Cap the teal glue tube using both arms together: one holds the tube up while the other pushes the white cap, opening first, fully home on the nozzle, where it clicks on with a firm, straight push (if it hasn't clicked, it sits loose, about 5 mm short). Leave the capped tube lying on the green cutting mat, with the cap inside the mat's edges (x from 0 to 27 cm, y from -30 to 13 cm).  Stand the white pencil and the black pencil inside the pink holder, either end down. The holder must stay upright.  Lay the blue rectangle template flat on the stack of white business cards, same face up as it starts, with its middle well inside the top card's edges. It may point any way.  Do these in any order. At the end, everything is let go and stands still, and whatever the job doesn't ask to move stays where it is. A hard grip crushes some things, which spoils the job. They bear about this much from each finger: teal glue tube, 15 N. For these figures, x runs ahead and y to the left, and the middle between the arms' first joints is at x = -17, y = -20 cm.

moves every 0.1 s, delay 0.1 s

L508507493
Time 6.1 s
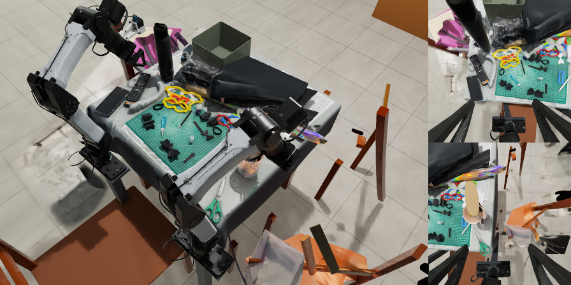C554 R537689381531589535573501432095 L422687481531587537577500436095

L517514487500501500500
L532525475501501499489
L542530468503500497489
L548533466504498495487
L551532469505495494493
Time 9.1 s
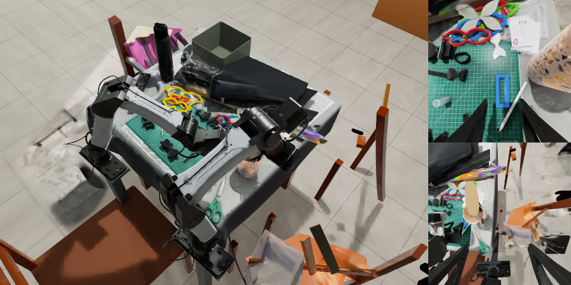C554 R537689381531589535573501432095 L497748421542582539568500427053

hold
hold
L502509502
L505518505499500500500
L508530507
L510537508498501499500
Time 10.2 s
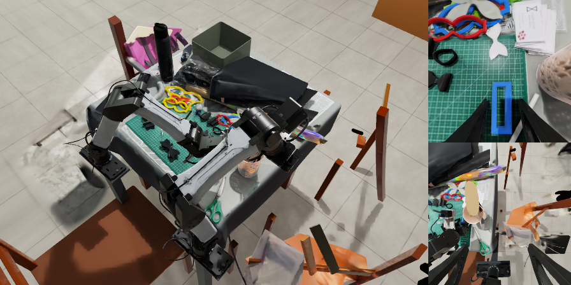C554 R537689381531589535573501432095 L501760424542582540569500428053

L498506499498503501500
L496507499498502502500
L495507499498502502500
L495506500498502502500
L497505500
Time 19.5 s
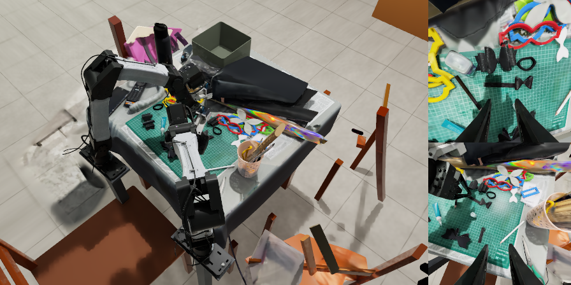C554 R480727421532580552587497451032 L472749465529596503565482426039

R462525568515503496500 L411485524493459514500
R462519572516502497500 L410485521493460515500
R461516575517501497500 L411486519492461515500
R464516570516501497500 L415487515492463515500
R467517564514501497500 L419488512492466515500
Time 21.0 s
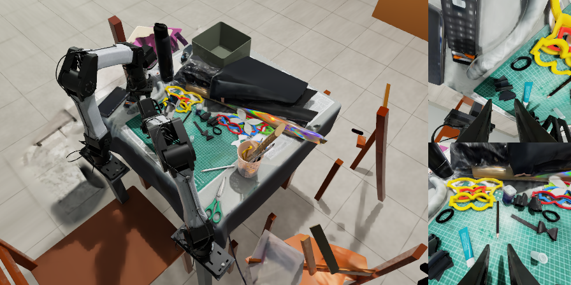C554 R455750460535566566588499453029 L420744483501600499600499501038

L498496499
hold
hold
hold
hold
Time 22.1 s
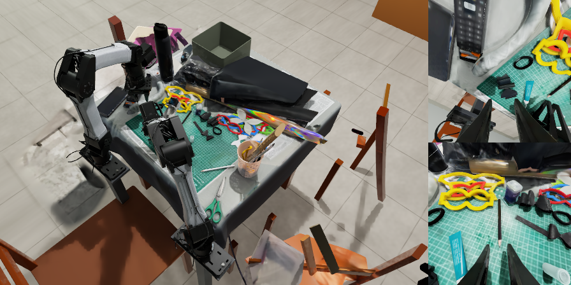C554 R456759464538566565588496453029 L418743483499600500600501502038

R502508509502499503500
R499502506502499503500
R501502503500499503500
R501502502
R502502501
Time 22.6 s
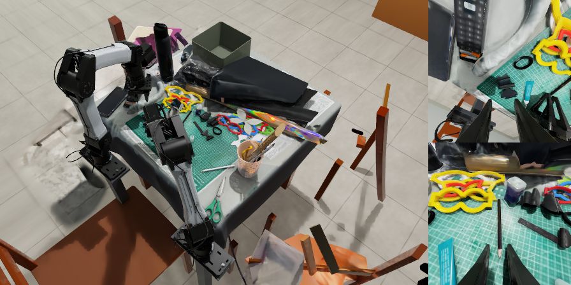C554 R457761467537564567588498453029 L418743483499600500600501502038

R502502501
R502502501
R502501501
hold
hold
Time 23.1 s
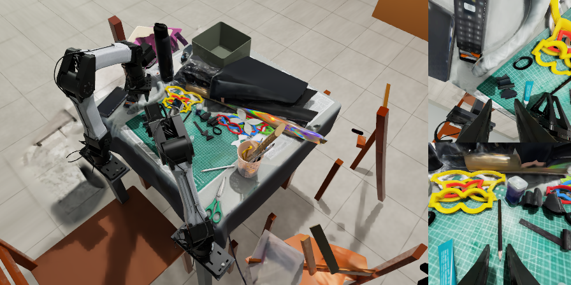C554 R457762467535565567588500453029 L418743483499600500600501502038

hold
hold
R501501498
R501501499
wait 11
R500501499500500500472
R500501499500500500472
R501501498500500499489
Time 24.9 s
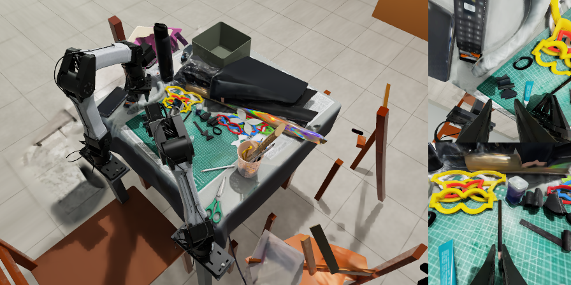C554 R457762468535566567589500454009 L418743483499600500600501502038

R500501498500500499495
R500501498500500500495
R500501498500500500495
R500491498
R500481498
R501467492496495497495
R502454486493489495495
R503442477489479492495
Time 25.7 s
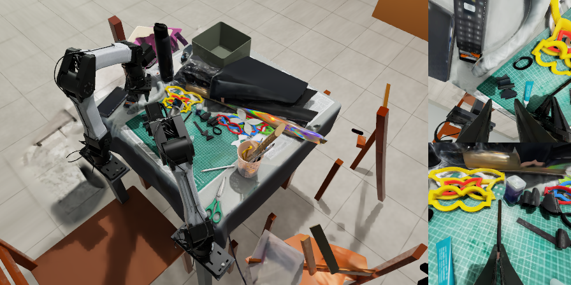C554 R458760465535568565590496456006 L418743483499600500600501502038

R505437470485471489495
R508442462480465484495
R509449458476462481495
R512457454473461479495 L507502493
R515460452471460478495 L515504487
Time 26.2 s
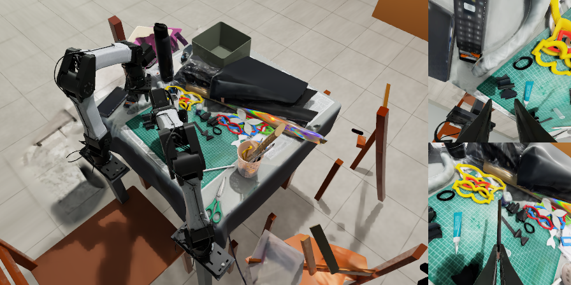C554 R462738454525576560597475491006 L419743483499600500600501502038

R518456455472460477495 L523507479
R521452456473460477495 L526510474
R525454455472461477495 L526511472499497500500
R530457454470462476495 L526510473500496499500
R536462453469464475495 L526509474500495499500
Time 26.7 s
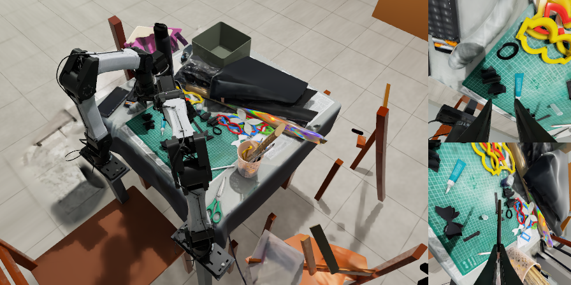C554 R471724439525587542578456544006 L429745475499600500600501498038

R541464452468464475495 L526510474500495499500
R548467452467466474495 L522509477500495500500
R554467454466467474495 L517510481500495500500
R561470457465468474495 L507508488499495501500
R566473459463469474495 L501507493499495501500
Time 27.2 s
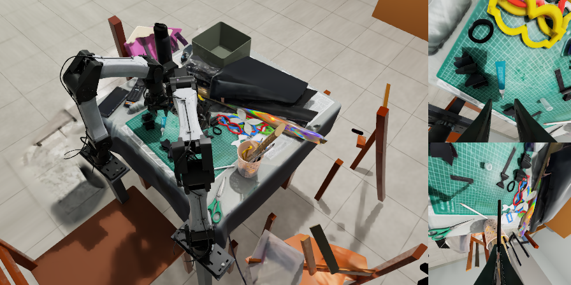C554 R489715424539590519540464584006 L440747466501600501600499498038

R567479464463472476495 L497505496499496501500
R565483469464474478495 L497505496499497501500
R552486478471479483495 L496505496
R539490485476483487495 L496505496
R521494491483488492495 L496504496
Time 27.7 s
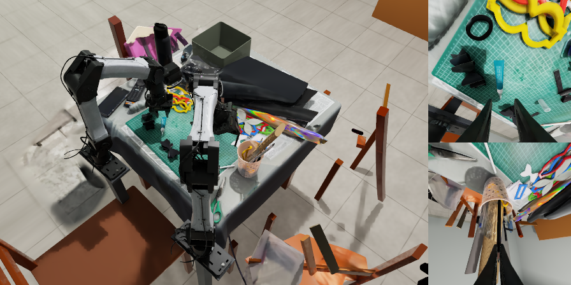C554 R514709413559581499510494599006 L440748466501600500600499501038

R510497494489492495495 L498502498
R504497496493495497495
R502497496495497498495
R501498496496498498495
R501498496497499498495
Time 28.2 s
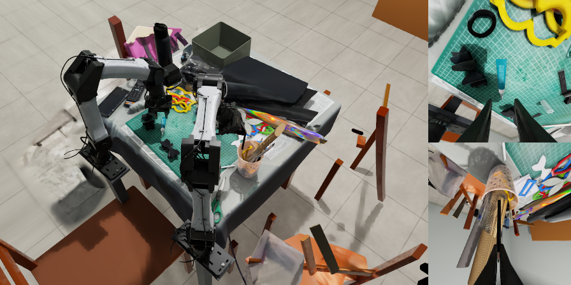C554 R518709412562578497502503600006 L439749465500600500600500502038

R501498496497499498495
R500499497
R499499498
hold
hold
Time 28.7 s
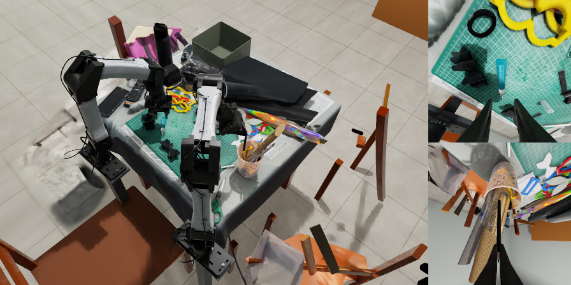C554 R518708411564577495501506600006 L439749465500600500600500502038

hold
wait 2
R498511501501500501508
R496521501
R496533502
R497536504504500500500
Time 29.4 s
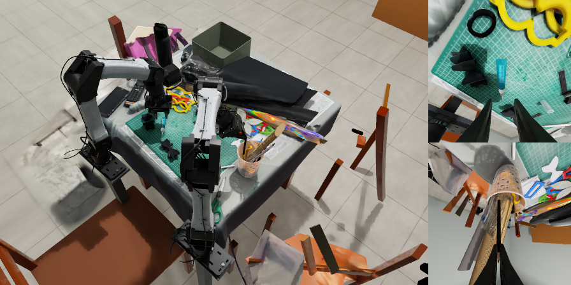C554 R518713409564577492501510599006 L439749465500600500600500502038

R498535507507501500500
R498532509508501500500
R498524510509501500500
R498520510509500500500
R498517509508500500500
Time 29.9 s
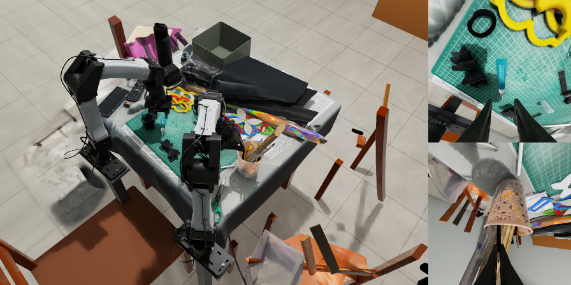C554 R518729408564577490501512599006 L439749465500600500600500502038

R498515508507500500500
R498508508507500500500
R498503507506500501500
R498500506505500501500
R498499504504500501500
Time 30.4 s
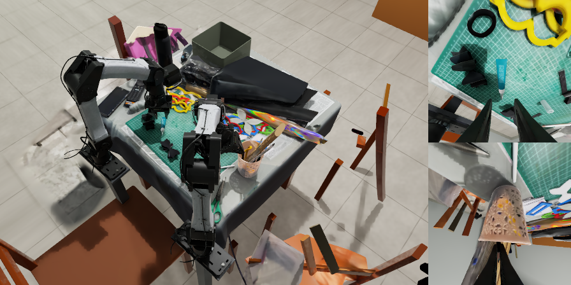C554 R518733410564577493501509600006 L439749465500600500600500502038

R498499503504501501500
R498499503503501501500
R498499502503500501500
R498499502
R498499502
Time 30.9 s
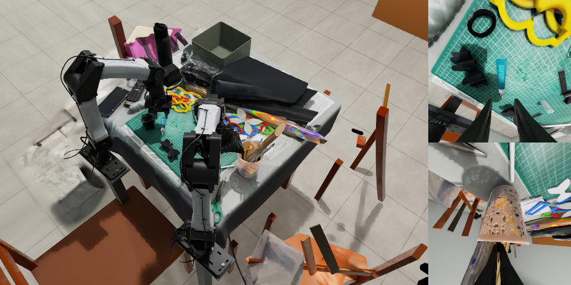C554 R518733410564577494501507600006 L439749465500600500600500502038

R499498501
R499498500
hold
hold
hold
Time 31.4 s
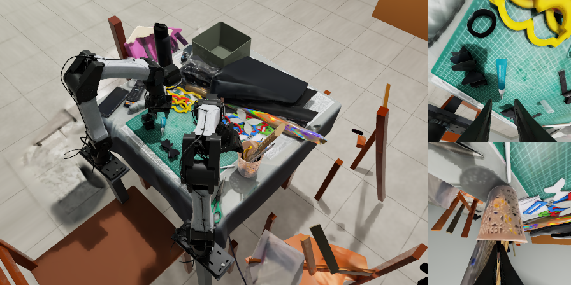C554 R517733411563577496501505600006 L439749465500600500600500502038

hold
R500500500499500500514
R500500500499500500512
R500500500499500500507
hold
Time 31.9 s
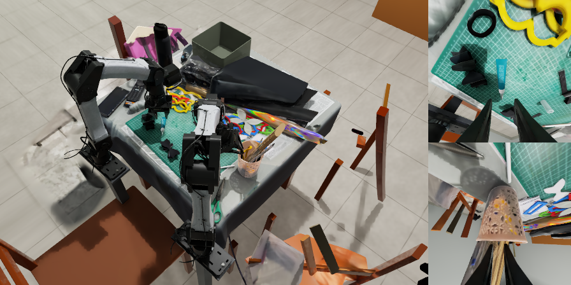C554 R517733411563577496501505600019 L439749465500600500600500502038

hold
hold
R490491500500501500500
R480482500501502500500
R476480501509514500500
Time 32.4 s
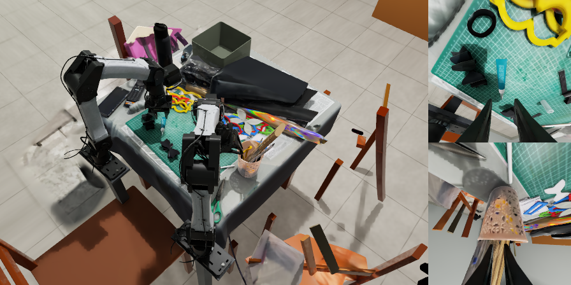C554 R515730411563577496501505600019 L439749465500600500600500502038

R478485498516526501500
R483495493522537501505
R484502491524542502505
R483506493527545502506
R483507496529546502500
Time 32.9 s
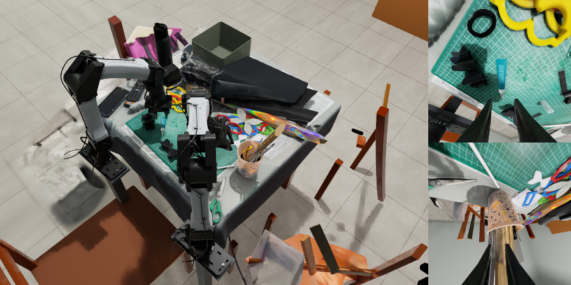C554 R506726410560579493537480591024 L439749465500600500600500502038

R483509497531547502500
R482511498531547502500
R482513499531547502505
R482516499531547502505
R482519498531548502505
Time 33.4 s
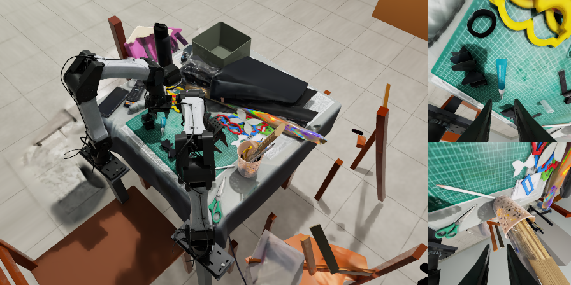C554 R500728410555583492573456552029 L439749465500600500600500502038

R482520499532548502500
R482520501533548501500
R482519502535548501500
R482519504536548501500
R483518505537548502500
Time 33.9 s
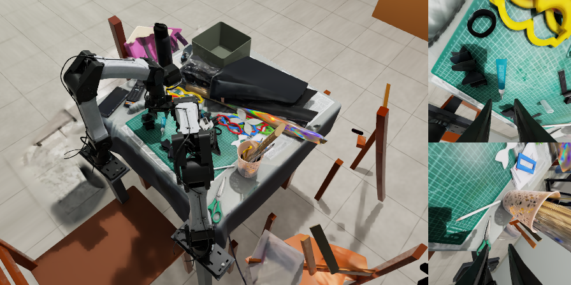C554 R493736408551586492585448490032 L439749465500600500600500502038

R483517506537548502500
R483518506538548502500
R483519507538548501500
R483520507538548501500
R485518508536546501500
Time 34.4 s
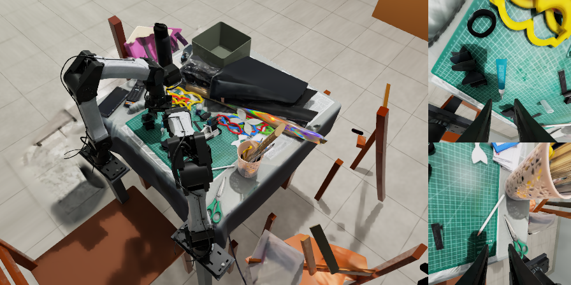C554 R486745407548588499558467426032 L439749465500600500600500502038

R487517508535544501500
R491513508529536501500
R495511507523529500500
R499506507516519499500
R502504506510511498500
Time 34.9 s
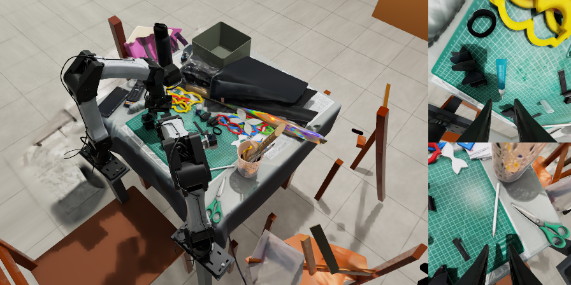C554 R481749408547588505525492404032 L439749465500600500600500502038

R504503504506506498500
R505502503503503497500
R505502502502502497500
R505502502502501497500
R505502501501501497500
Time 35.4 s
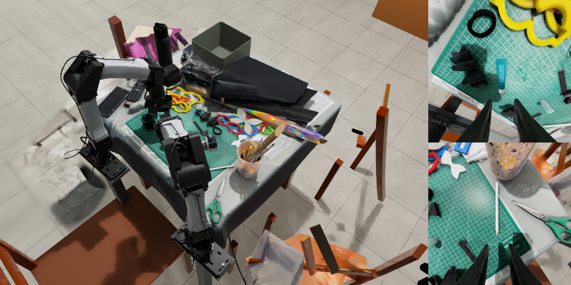C554 R481749409547588507518498402032 L439749465500600500600500502038

R504502501
R503501501
R502501500
hold
hold
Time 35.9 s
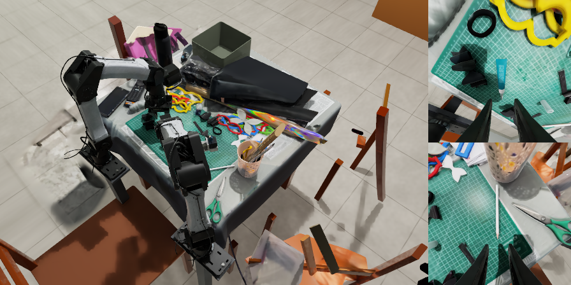C554 R482750409549587507518498402032 L439749465500600500600500502038

hold
R503509501 L500509500
R507518502 L499519500
R510529503500499501500 L499530501
R513533506 L501537503
R509528508502498502500 L504534505501500499495
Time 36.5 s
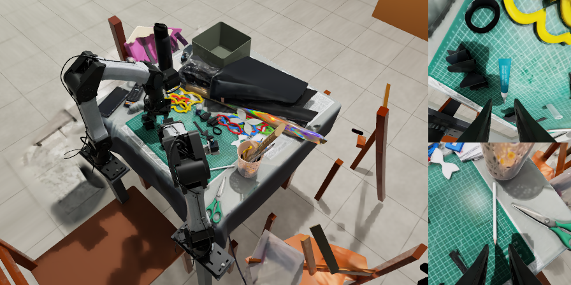C554 R485757408550587505517496402032 L438755464499600499600501502038

R504522510503498502500 L505529506501500499495
R500512510503498502500 L506518507501500498494
R499505508503498502500 L506511506
R500501506 L504508504
R500501503 L502507502
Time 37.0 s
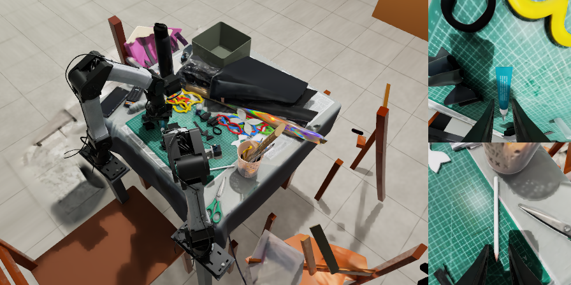C554 R486763410549587508518498402032 L439761464501600500600499502030

R500501502 L500507501
L499507501
L499506500
L500504500
hold
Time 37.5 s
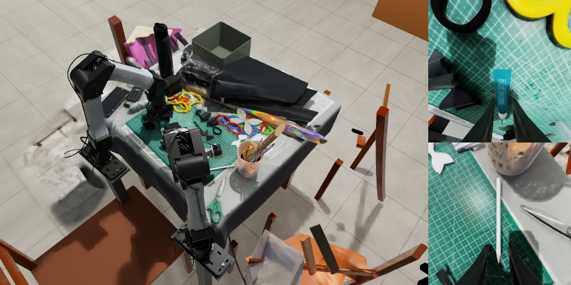C554 R486763411549587509519499402032 L439762465501600500600499502030

hold
hold
R498501499
R499501499500501501468 L499500500500500500495
R499501499500501501468 L499500500500500500495
